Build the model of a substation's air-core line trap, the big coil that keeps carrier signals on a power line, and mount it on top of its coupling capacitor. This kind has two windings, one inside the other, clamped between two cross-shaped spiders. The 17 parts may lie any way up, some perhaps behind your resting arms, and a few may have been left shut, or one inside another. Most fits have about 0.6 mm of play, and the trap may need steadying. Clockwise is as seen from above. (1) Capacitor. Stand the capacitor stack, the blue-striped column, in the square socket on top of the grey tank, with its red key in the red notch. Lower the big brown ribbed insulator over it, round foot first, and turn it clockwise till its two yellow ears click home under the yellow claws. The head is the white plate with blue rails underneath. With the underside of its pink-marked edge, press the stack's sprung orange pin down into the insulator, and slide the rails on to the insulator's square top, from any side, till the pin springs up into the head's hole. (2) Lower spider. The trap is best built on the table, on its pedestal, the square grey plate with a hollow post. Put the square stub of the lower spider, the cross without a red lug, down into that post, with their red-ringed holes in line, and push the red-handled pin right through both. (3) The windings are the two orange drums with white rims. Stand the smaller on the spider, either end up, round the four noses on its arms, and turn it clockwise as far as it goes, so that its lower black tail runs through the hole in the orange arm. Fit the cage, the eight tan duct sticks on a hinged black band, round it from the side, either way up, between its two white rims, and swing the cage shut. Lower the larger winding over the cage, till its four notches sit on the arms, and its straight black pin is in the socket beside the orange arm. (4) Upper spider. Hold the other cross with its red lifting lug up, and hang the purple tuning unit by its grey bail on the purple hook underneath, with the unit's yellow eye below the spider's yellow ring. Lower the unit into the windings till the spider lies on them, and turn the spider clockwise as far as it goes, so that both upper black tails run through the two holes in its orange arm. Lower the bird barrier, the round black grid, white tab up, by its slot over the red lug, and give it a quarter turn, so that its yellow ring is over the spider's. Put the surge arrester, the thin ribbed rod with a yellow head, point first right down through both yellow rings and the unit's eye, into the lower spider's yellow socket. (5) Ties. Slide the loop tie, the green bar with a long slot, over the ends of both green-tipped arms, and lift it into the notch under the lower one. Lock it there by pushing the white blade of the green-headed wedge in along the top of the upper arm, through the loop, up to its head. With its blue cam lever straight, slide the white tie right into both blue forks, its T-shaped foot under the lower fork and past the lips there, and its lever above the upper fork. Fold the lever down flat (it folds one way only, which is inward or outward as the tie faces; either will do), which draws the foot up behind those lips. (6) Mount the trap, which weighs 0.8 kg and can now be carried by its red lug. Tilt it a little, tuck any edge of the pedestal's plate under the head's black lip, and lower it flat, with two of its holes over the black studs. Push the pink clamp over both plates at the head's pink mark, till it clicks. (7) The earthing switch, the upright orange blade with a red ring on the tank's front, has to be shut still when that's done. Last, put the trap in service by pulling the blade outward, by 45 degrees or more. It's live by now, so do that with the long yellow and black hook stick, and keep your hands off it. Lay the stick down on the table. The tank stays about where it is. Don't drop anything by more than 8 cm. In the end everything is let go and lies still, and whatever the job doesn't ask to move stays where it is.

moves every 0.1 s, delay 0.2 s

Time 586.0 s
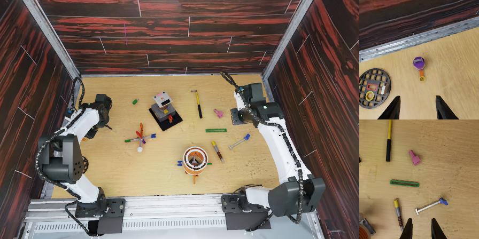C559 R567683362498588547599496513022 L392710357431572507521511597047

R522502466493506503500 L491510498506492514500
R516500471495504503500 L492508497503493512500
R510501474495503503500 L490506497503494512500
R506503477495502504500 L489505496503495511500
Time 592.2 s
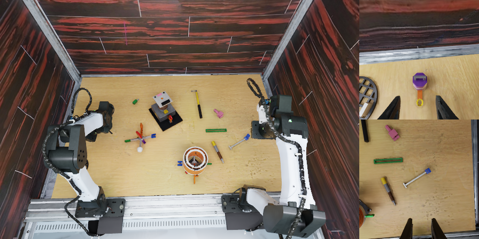C559 R581681343502592538600500496022 L383718358418557504505502600047

L490508509503502501500
L490509508503502500500
L493507506
L494505506503501500500
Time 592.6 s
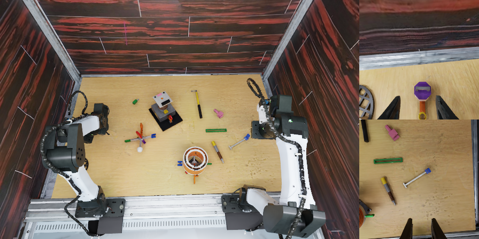C559 R581681343502592538600500496022 L378722357417556503506503600047

L495504507503501500500
L494506506503501499500
L495506505
L495506504
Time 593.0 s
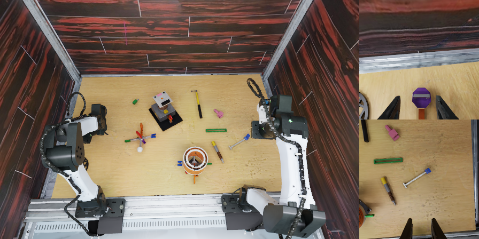C559 R581681343502592538600500496022 L375723358417556504506502600047

L496505505503501499500
L498505505503501499500
L500504505503501499500
L502503505503501498460
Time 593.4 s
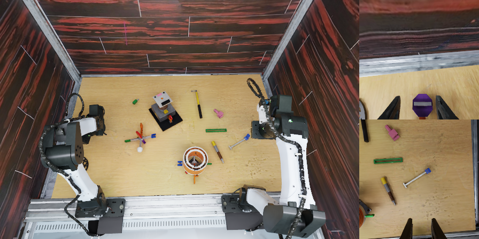C559 R581681343502592538600500496022 L373724358417555503506503600047

L502502504503501498460
L502502504502501498473
L502502504502501498480
L502502504503501498480
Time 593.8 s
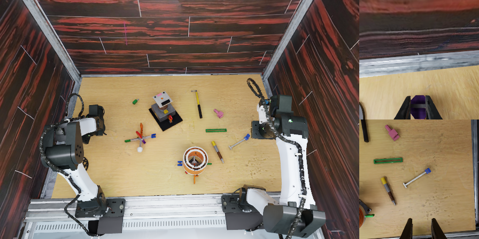C559 R581681343502592538600500496022 L373724358417555504506503600021

L502502504503501498480
L502502504503501498490
L502502504503500498490
L502502504503500498490
L502502504503500498490
L502502504503500498490
L502502504503500498490
L502502504503500498490
L502502504503501498490
L502502503
L502502502
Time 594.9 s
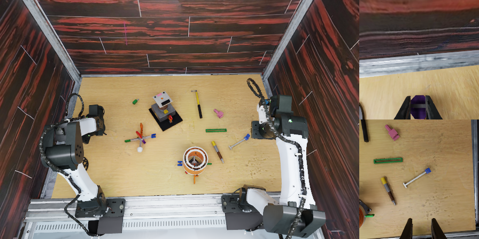C559 R581681343502593538600500496022 L373724358417555504506502600021

L502502501
L502502501
L502502501
L502502501
L502502501
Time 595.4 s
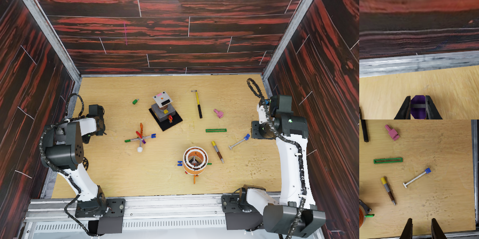C559 R581681343502593538600500496022 L373724359417555505506501600021

R495494503500496501530 L501498500500500499490
R490489507500492502530 L501493500
R483483514502485503516 L500486500500500500490
R478479519504480504500 L500479500
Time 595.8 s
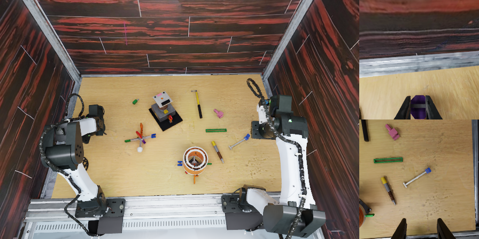C559 R581681343501593537600500497044 L373724359416555505506501600021

R473479521505476505500 L503468504501501499490
R470480521505473505500 L505457509502502499490
R468482521506472506500 L512459522505508495490
R468482521507472506500 L520468531506513492490
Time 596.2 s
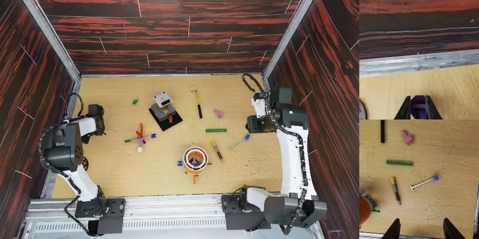C559 R576677348491592538599503514052 L373722358418557505507502600021

R467482520508473506500 L528480536505518489490
R467481520508473506500 L533486541506521488490
R474485514507479505500 L524485534506517491490
R474485514507479505500 L525481537509517492490
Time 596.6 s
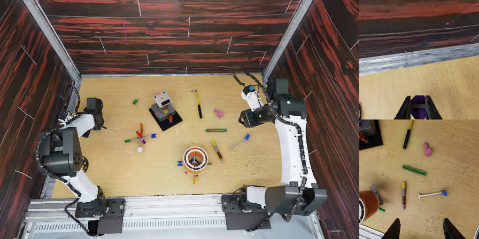C559 R568673355477589538592507539052 L378717365424563515517497598021

R472485513508478505500 L528477541511519492490
R475485512507482505500 L524476537511516494490
R474485513508481506500 L528472540512518494490
R472484514509480506500 L530470543513519494490
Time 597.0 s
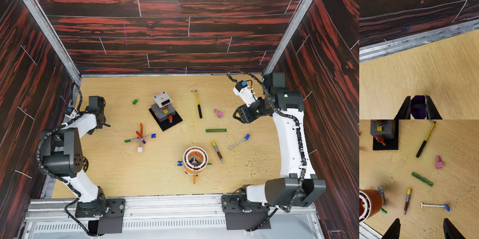C559 R562671359466587537583508556052 L386719372435571528532493594021

R476485512508482505500 L526470538513516495490
R473485513509481506500 L529467540514518495490
R471483513511479506500 L532465541515520495490
R475484511509483506500 L527465537514517496490
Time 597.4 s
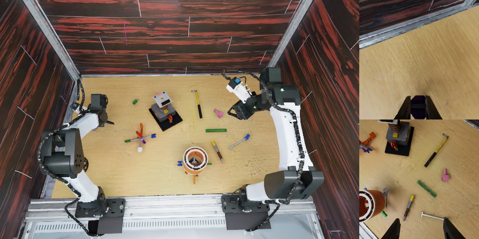C559 R556668362457583535572508569052 L393719380445574540545486588021

R472483512511481507500 L532461539516519496490
R471483514512480507500 L535458541517521496490
R474484512510483506500 L529458536516517497490
R472483512511481507500 L533455537517519497490
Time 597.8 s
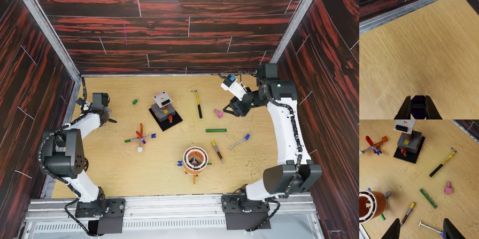C559 R550666365449579533560506580052 L400718386457575551558479579021

R470482512512480508500 L536452538519521497490
R475484509511483507500 L531453534518517497490
R472484509512482508500 L535449535519519497490
R470483509513480509500 L538446535520521497490
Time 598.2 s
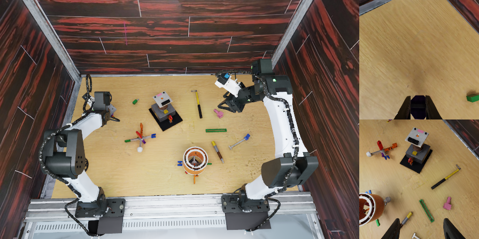C559 R544664369440574529546502589052 L409716392470573561569472567021

R474483509511484508500 L531448532519517498490
R471483509512482509500 L536444532521519498490
R469482508513481509500 L539440532523521498490
R465480508515478511500 L546435531525525498490
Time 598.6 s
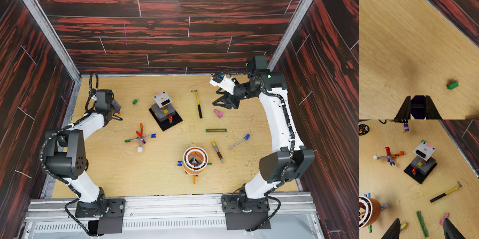C559 R538662371432569526532496595052 L417713397483570569578466553021

R472484506512483509500 L536439527523519499490
R472484505513482510500 L537437525523520499490
R470482504514481510500 L539435523524521499490
R465480505516478512500 L546432523526524499490
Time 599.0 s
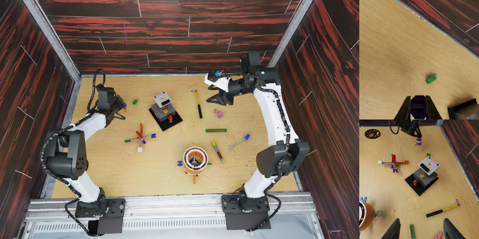C559 R531660374424562521517488598052 L426709401498564577585460535021

R472484503512483510500 L537435520524519499490
R472485502512483511500 L538432518526520499490
R470484501514482512500 L539429516527521500490
R474484501512485510500 L533433515525517500490
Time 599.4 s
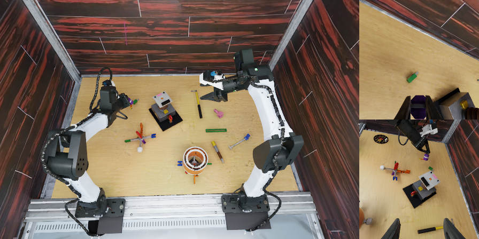C559 R524658375418555514502478597052 L436704404513557581589457516021

R473485500512485511500 L537431512526519500490
R472484500513484512500 L539427510528521500490
R476485499510487510500 L532431509526517499490
R476487499510487510500 L535428506527518499490
